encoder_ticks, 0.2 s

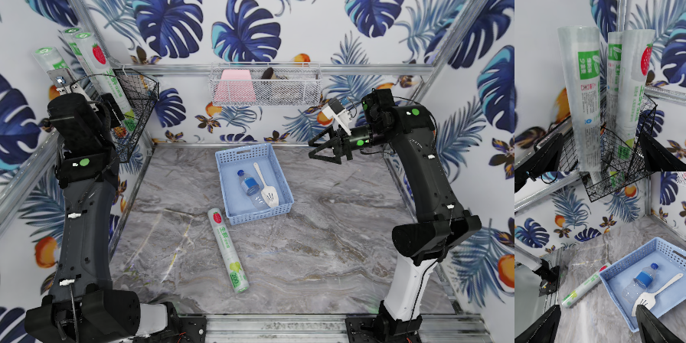R joints 9 116 139 -86 -64 -40, 382 -95 369, 5 92 -38, 92 -19 -35, 73. L joints 16 83 93 -9 -17 0, 425 473 483, 85 53 0, 53 -85 0, 76. Camera -56 61 808, 63 0 -78, 0 -100 0
2154,3369,3625,1068,1319,1595,73,2227,2990,3108,1944,1860,2049,76

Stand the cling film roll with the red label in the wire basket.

2154,3369,3625,1068,1319,1595,74,2182,2933,3059,1870,1801,2033,77
